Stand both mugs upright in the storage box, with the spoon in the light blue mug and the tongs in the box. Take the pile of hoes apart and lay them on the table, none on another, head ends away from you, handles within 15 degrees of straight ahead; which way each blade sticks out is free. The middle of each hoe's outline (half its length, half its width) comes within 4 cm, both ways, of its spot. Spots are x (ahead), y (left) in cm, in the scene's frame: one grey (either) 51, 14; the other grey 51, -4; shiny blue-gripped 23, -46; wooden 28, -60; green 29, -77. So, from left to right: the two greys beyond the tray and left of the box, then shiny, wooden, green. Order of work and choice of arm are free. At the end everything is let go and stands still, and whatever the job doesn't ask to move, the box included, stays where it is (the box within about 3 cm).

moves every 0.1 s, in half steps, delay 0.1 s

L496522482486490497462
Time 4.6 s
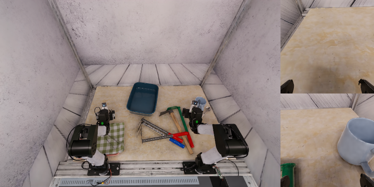C548 R600701387523542588597492478093 L427704385475545586597513522094

L491544463473482495462
L495538451464474496480
L498516448465470498500
L504486445470466500500
L501474440473464501500
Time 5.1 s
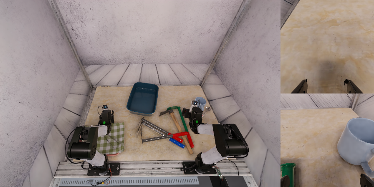C548 R600701387523542588597492478093 L429710379469559575595516527056

L503476427473462501500
L503480416473460501500
L510482405476460498500
L513480402480458497500
L517480394485456493500
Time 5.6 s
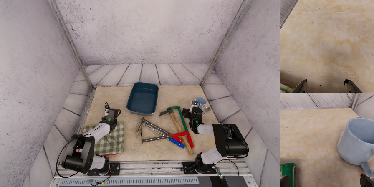C548 R600701387523542588597492478093 L434705369461568562591518537056

L518480391488454491500
L518482387494452489500
L515482384498450488500
L510482381502448489500
L503480380505446492500
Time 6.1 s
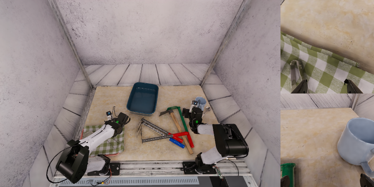C548 R600701387523542588597492478093 L444703351458577549584513552056

L496476389509450495500
L488470396510454498500
L480466416513460502500
L478464434515468505500
L475468454512476509500
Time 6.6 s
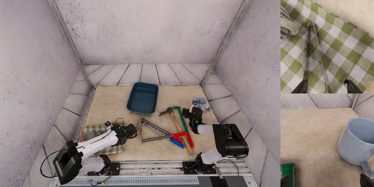C548 R600701387523542588597492478093 L451702331456579542572503570056

L474470469510484509500
L473472484508488510500
L475476490505492509500
L477478496504494511500
L478478497504498511500
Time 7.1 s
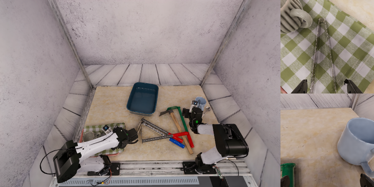C548 R600701387523542588597492478093 L450700327453578541566500575056

L480478497502498512500
L480478497502500512500
L480478497502500512500
L480480499502500512500
L480480499502500512500
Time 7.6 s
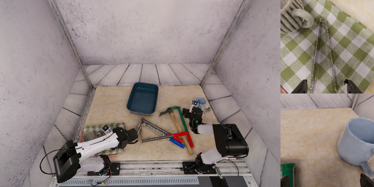C548 R600701387523542588597492478093 L450700326453578541565500576056

L480480499502500512500
L480480499502500512500
L480480499502500512500
L482482498502500510500
L486486497501500508500
L490492497
L493494498
